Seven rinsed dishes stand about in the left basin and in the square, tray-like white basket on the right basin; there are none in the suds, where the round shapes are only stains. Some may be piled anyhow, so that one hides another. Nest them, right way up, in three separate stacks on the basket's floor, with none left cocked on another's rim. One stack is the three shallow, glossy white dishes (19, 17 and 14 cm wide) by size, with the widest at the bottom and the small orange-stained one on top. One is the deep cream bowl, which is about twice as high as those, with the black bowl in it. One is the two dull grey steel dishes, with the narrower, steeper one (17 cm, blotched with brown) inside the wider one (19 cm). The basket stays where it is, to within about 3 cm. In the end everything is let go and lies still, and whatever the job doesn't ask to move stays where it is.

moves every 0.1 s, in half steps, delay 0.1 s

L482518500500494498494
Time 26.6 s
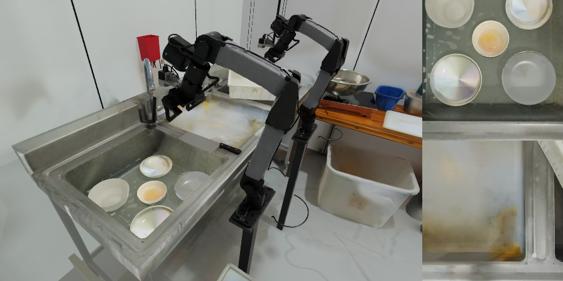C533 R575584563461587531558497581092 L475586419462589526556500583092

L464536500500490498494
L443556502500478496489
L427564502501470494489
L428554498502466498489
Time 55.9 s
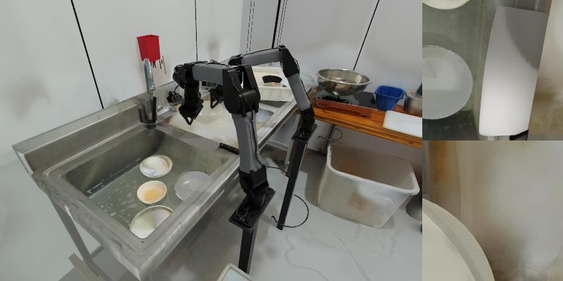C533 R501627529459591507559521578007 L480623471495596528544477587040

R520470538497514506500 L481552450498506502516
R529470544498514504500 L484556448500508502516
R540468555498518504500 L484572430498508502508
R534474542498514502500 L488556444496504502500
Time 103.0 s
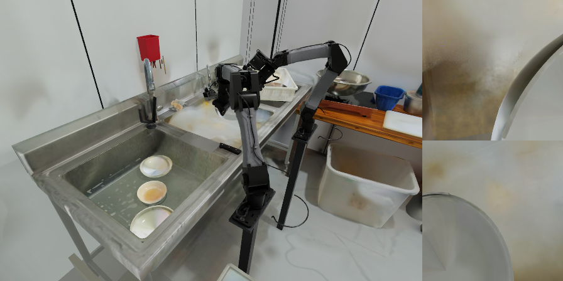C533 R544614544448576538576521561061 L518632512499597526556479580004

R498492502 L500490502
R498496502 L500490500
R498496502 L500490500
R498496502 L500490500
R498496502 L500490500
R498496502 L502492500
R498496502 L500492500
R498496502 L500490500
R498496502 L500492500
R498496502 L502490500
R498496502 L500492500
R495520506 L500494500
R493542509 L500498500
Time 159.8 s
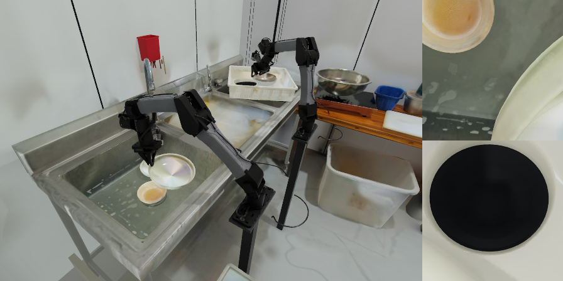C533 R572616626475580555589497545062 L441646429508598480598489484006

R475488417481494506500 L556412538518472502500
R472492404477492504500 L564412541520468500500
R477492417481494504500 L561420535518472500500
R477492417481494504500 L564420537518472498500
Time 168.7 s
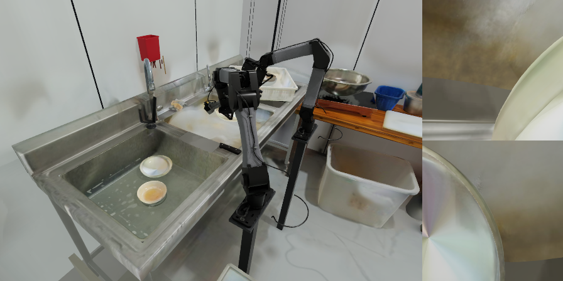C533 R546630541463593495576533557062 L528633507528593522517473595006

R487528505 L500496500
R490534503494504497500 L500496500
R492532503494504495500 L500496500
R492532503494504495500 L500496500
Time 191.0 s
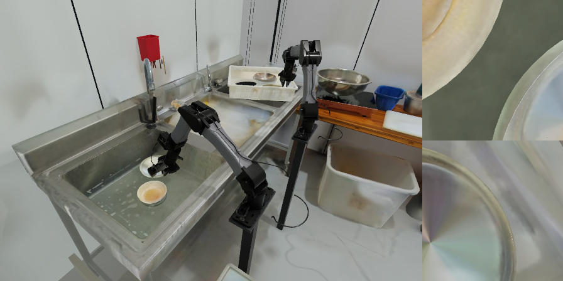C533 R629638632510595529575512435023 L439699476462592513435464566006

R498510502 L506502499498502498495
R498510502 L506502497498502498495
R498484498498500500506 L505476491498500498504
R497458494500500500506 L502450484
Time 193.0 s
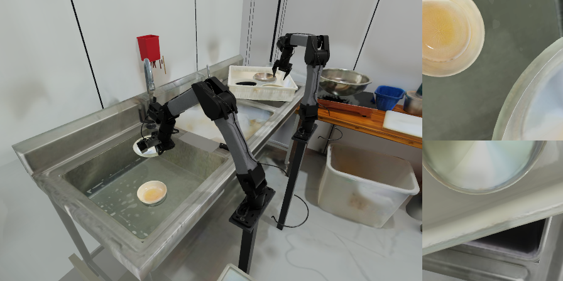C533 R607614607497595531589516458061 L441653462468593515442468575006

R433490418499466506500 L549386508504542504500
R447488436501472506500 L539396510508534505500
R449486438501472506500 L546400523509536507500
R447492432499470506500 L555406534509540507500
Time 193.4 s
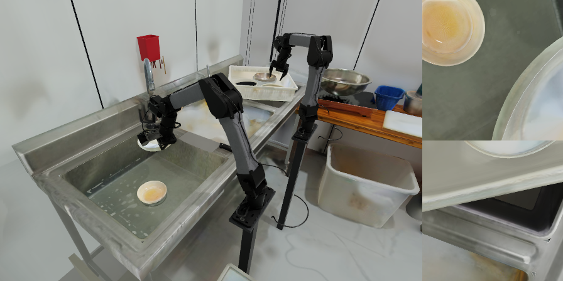C533 R599612598491595530594519470061 L446645461472594518452470583006

R437496419499464506500 L564404541509544507500
R449494434499472506500 L554410540509536507500
R453494434499472506500 L557414547511538507500
R449496432499470506500 L557420551511540507500
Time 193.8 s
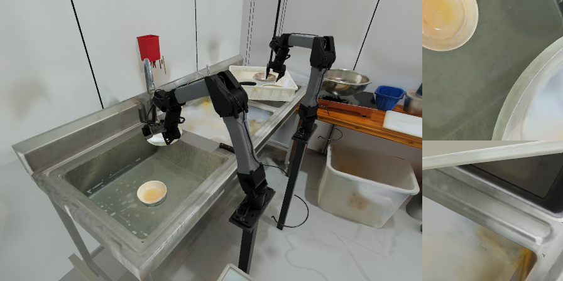C533 R590611590485595528596520483061 L454641464476595520464472589006

R439500417497464508500 L564416557513544509500
R453496432499472506500 L551416550515536510500
R457496433499474506500 L552416554517536510500
R453498430499472506500 L552420554517538510500
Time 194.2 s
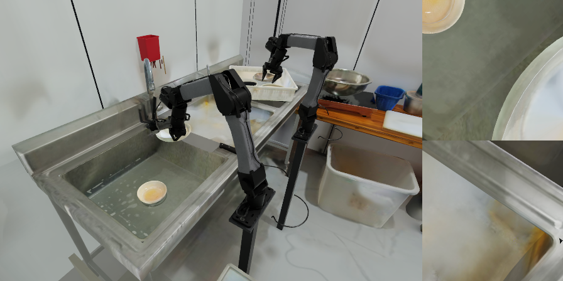C533 R582611581479594525597522496061 L462639469481595523477473594006

R441502417497466508500 L562422561515542510500
R457500435497474508500 L552424554517536510500
R459498437497476508500 L554424556517536508500
R455500433497476506500 L554426556517538508500
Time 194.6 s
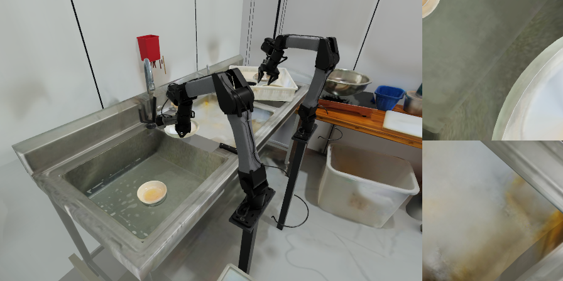C533 R574611572474594521597524509061 L469639474485596525491473596006

R443500417497470506500 L561426563517542508500
R457500433497478508500 L554430556517536508500
R461500437497482508500 L558434557517538506500
R457500435497482508500 L562440555515538506500
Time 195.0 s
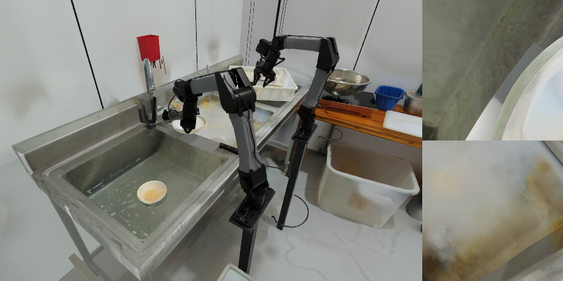C533 R566612563471594516594525523061 L476637480488595528505472596006

R444498425497478508500 L569440564516542504500
R456498441497482508500 L558442555516536504500
R456500447497486510500 L564448559514538502500
R448502444497486510500 L570458560512540501500
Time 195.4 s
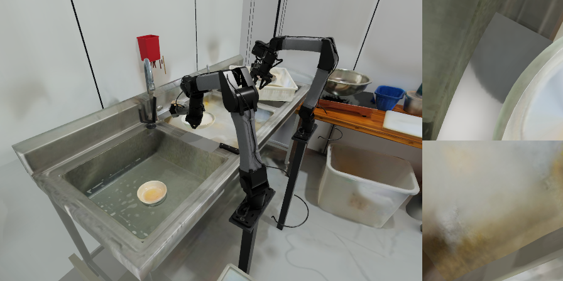C533 R560612553469594511591526533061 L483633486491594532519470594006

R439502437497484510500 L575462565510542501500
R440508441499484510500 L589468572510546499500
R445510456499490508500 L591472572508546497500
R448512462499492508500 L591472570508544497500
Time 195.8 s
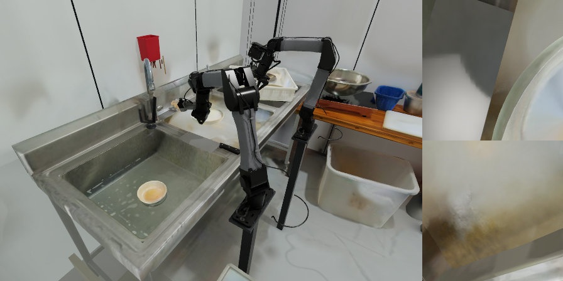C533 R553612544466594506587528541061 L493633495496594533535470589006

R459512473499496508500 L572470554508534497500
R468514482499500508500 L573470552508530497500
R475518489501502508500 L576470555508528497500
R477526489501500506500 L582472561508528497500
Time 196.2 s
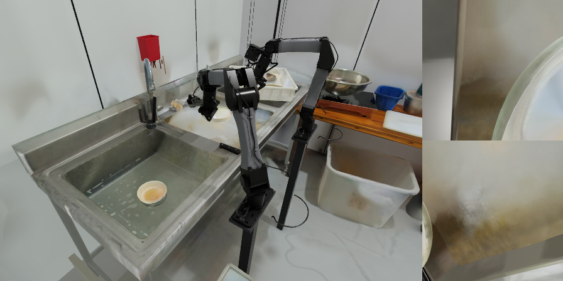C533 R549613540465594505585530543061 L502633502500594533545470584006

R481526490 L573472550508526497500
R485518494 L564474541508518497500
R484512496 L555474532508512497500
R488512497 L551474534508510497500
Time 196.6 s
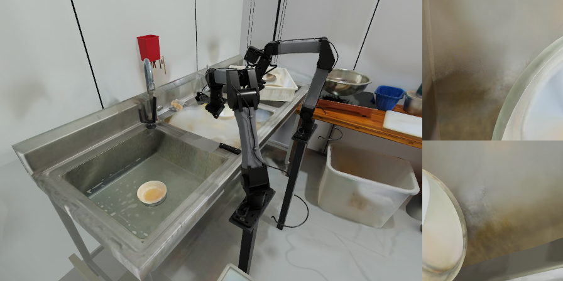C533 R548615540465593505585530543061 L510633508503594533552470580006

R489510495 L547474533508508497500
R491512495 L545474531508506497500
R491512495 L534472522508504497500
R491512495 L528476517508502497500
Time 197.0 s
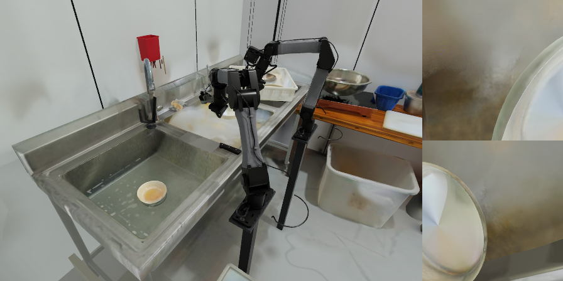C533 R548615540464593505585530543061 L515634511504594533554470579006

R491510495 L524480517508502497500
R491510495 L524484519508502499500
R492508497 L526488519508504499500
R492506497 L526490521508504499500
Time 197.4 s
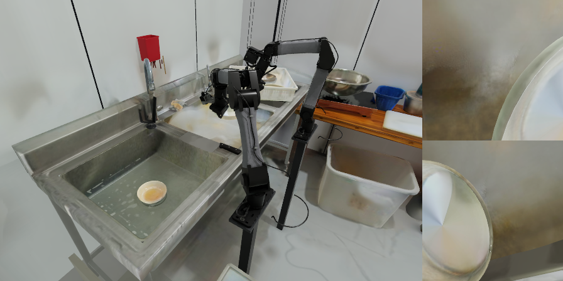C533 R547616539464593505585531543061 L516635511505594533553470579006

R494506497 L524484521510504499500
R494506497 L520482520510502499500
R494506497 L518478520512502499500
R494508497 L518476520512504499500
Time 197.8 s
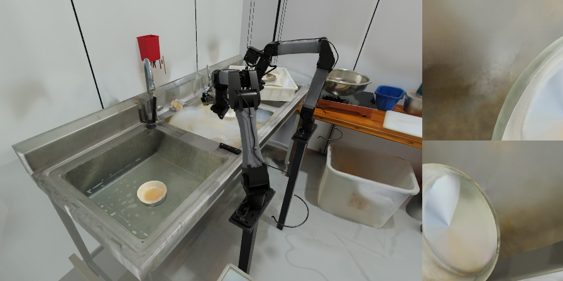C533 R547616539464593505585531543061 L517636511505595532553470580006

R494506497 L518476520512504499500
R494508497 L518478518512504499500
R494506497 L518478518512504499500
R494506497 L518478518512504499500
R494506497 L518478516510504499500
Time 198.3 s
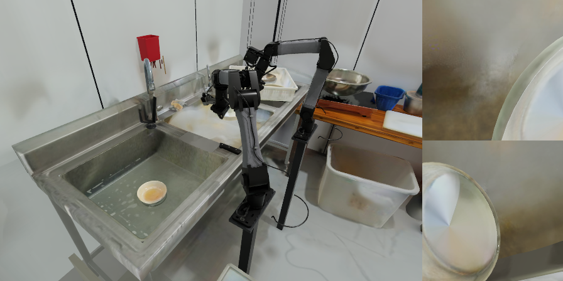C533 R547616539464593505585531543061 L516636512505594532553470579006

R494506497 L518478516510504499500
R494506497 L517478514510504499500
R496506498 L513480513510502499500
R496504498 L511480511508502499500
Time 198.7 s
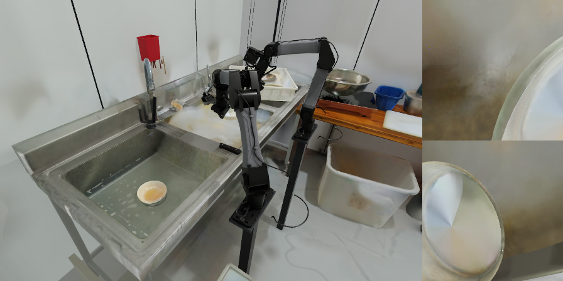C533 R547617539463593505585531543061 L517636513505594533553469579006

L511480511508502499500
L511480509508502499500
L511480509508502499500
L511480509508502499500
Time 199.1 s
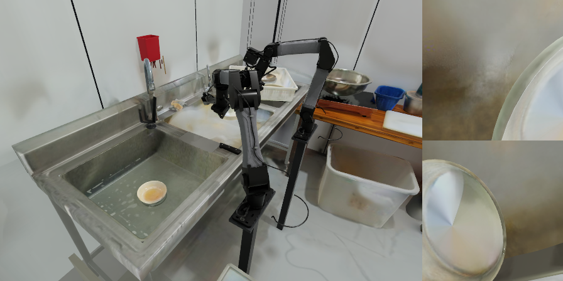C533 R546617539463593505585532543061 L517636513505594534553469579006

L511480509508502499500
L511480509508502501500
L511482507508502501500
L509482505506502501500
L506482503
L504480502
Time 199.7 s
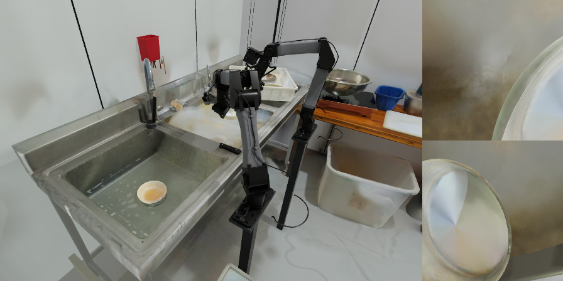C533 R546617539463593505585532543061 L518636513505594534554469578006

L504480502
L504480502
L504480502
L504480502
L504480502
L502480502
L502482502
L500482502
L500482502
R498518502498500500500 L500488500
R496534504 L500494500502500500500
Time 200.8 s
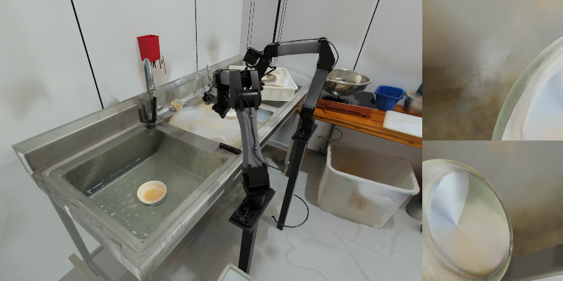C533 R546617539463593505585532543061 L518636514505594535554468578006

R492554503494500501500 L500494500
R485558506494500503500 L500490500
R481552506493500505500 L500490500
R477540506493500507500 L500490500
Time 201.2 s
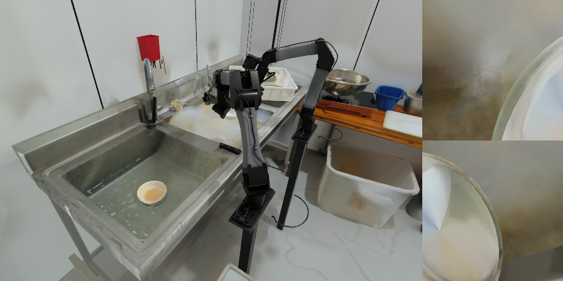C533 R547627539466594504586529543061 L518636514505594535554468578006

R479530504495500509500 L500490500
R481524504495500508500 L500490500
R486522502493500507500 L500490500
R486512502493500505500 L500490500
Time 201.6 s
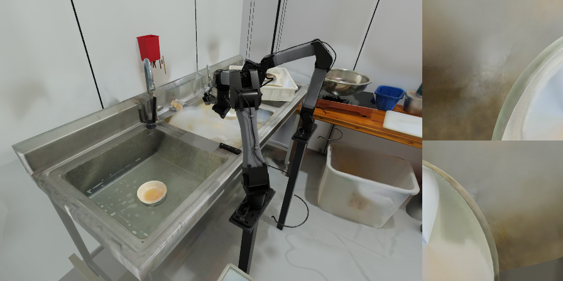C533 R545632539464593504585531543061 L518636514505594535554468578006

R490512501493500505500 L500490500
R490514501494500503500 L500490500
R492518499494500503500 L500490500
R494514499494500503500 L500490500
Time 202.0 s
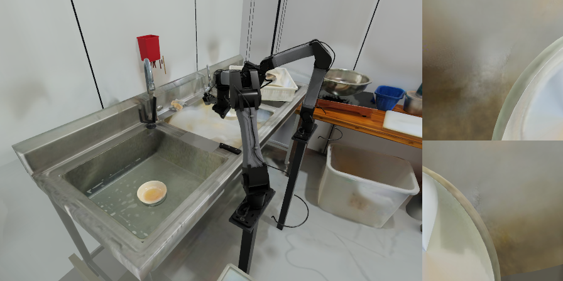C533 R544634539464593503585532543061 L518636514505594535554468578006

R494510499494500503500 L500490500
R494508499494500503500 L500492500
R494506499494500503494 L500496500
R496506500494500501494
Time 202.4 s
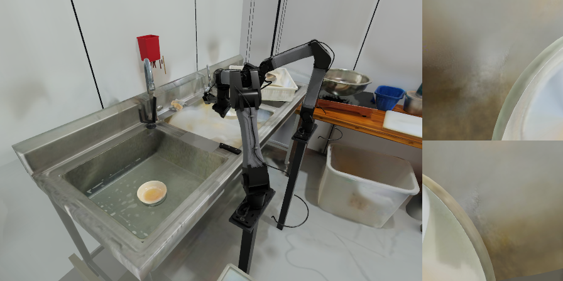C533 R544636539463593504585532543059 L518635514505593536554468578006

R496504500494500501489
R498502498494500501489
R498502498494500501489
R498502498494500501489
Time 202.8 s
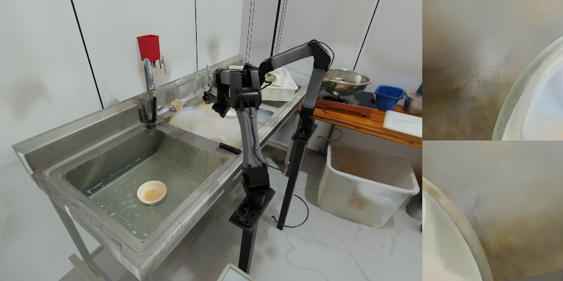C533 R544636539463593504585532543044 L518635514505593536554468578006

R498502498494500501489
R498502498494500501489
R498502498494500501489
R498502500494500501489
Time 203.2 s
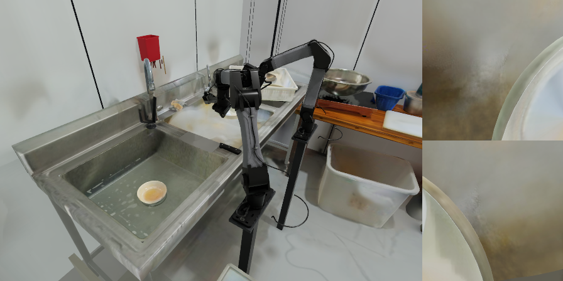C533 R544636539463593503584532543027 L518635514505593536554468578006

R498500500496500502489
R498500500498500502489
R498498500498500502490
R498498500498500502492
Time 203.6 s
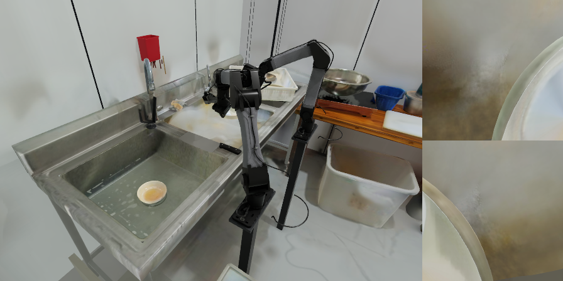C533 R543636539462593501584534542010 L519635514505593536554468578006

R502500502500500500494
R504500502500500498495
R504500502502500498495
R504502502502498498495
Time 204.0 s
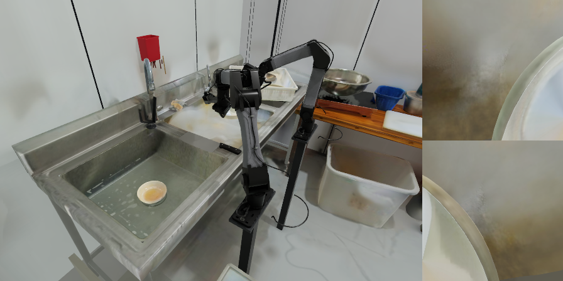C533 R543636539461592500584535540006 L519635514505593536554468578006

R504502502502498498504
R504500502
R504500502
R504502502
R504502502
R504500502
R504502502
R504500502
R504502502
R504502502
R504502502
R504502502
R504502502
R504500502 L500500500500500500535
R504500502 L500500500500500500535
